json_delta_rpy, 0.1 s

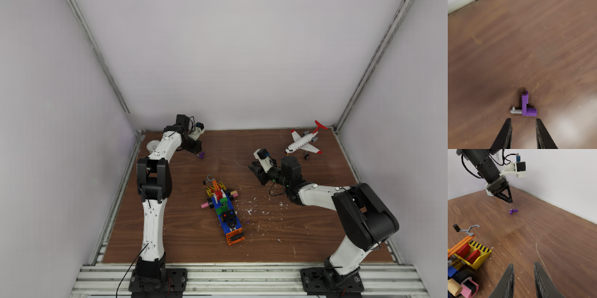R 404 -55 138, 63 71 -31, 75 -66 0, 25. L 565 206 64, 37 -30 -88, -52 -85 7, 26. Camera -110 37 879, 64 3 -77, 1 -100 -4

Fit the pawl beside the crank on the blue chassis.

{}
